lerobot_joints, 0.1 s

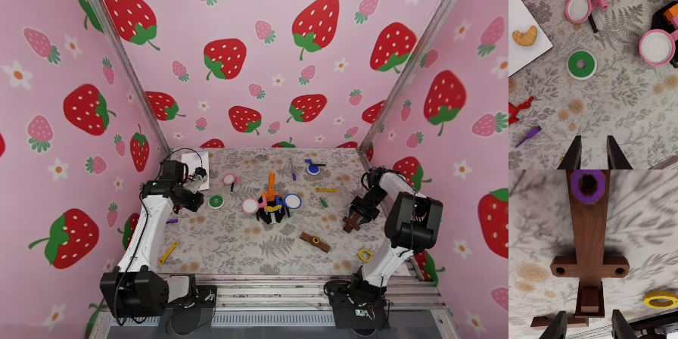R joints -17 106 76 -75 -9 26, 267 -366 67, -20 22 -95, -72 -70 -1, 41. L joints 2 74 71 -65 14 25, 287 276 203, 39 -23 -89, -45 -89 3, 24. Camera -118 62 886, 63 0 -78, -1 -100 -1
{"right_j1.pos": -17.2, "right_j2.pos": 106.2, "right_j3.pos": 76.4, "right_j4.pos": -75.2, "right_j5.pos": -8.5, "right_j6.pos": 26.4, "right_grip.pos": 42, "left_j1.pos": 2.1, "left_j2.pos": 73.6, "left_j3.pos": 71.4, "left_j4.pos": -64.7, "left_j5.pos": 13.8, "left_j6.pos": 25.4, "left_grip.pos": 25}

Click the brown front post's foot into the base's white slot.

{"right_j1.pos": -17.3, "right_j2.pos": 105.8, "right_j3.pos": 75.9, "right_j4.pos": -74.9, "right_j5.pos": -8.5, "right_j6.pos": 26.3, "right_grip.pos": 41, "left_j1.pos": 2.1, "left_j2.pos": 73.6, "left_j3.pos": 71.4, "left_j4.pos": -64.7, "left_j5.pos": 13.8, "left_j6.pos": 25.4, "left_grip.pos": 25}
